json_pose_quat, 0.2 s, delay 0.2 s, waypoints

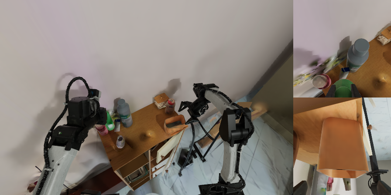R 393 -196 106, -12 58 -80, -98 -20 0, 93. L 342 239 323, 78 -16 -60, -20 -98 0, 19. Camera -47 47 866, 63 -3 -78, -8 -100 -3
{"right": {"position": [0.393, -0.196, 0.106], "rotation": [0.199, -0.736, 0.601, 0.241], "gripper": 0.093}, "left": {"position": [0.342, 0.239, 0.323], "rotation": [0.045, 0.890, -0.087, 0.444], "gripper": 0.019}}

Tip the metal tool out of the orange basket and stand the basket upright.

{"right": {"position": [0.393, -0.196, 0.107]}, "left": {"position": [0.340, 0.240, 0.326], "rotation": [0.046, 0.887, -0.094, 0.451], "gripper": 0.000}}
